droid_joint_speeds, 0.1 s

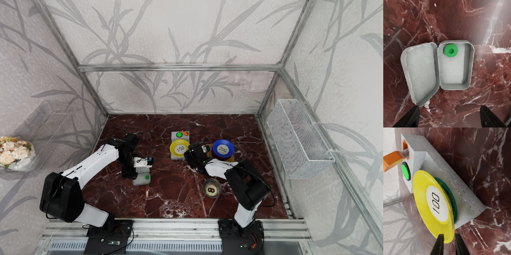R joints 36 100 47 10 0 90, 361 -47 66, 60 44 -66, -55 -38 -75, 15. L joints -18 88 64 -66 0 61, 246 227 98, -1 1 -100, -98 -19 1, 69. Camera -107 -85 905, 63 1 -78, 1 -100 -1

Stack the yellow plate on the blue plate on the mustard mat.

[0.00, 0.00, 0.01, -0.01, 0.00, 0.00, 0.84, 0.00, 0.00, 0.00, 0.01, 0.00, 0.00, 0.25]
